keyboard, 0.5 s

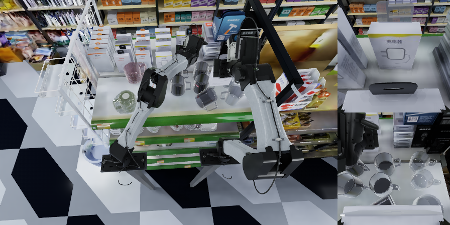R 224 547 503, -5 66 75, 100 1 6, 83. L 89 712 787, -7 48 87, 100 3 7, 78. Camera 827, -1 88 47, 100 1 0

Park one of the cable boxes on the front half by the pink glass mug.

R> x8 L> d2 r101 s37 i5 x6
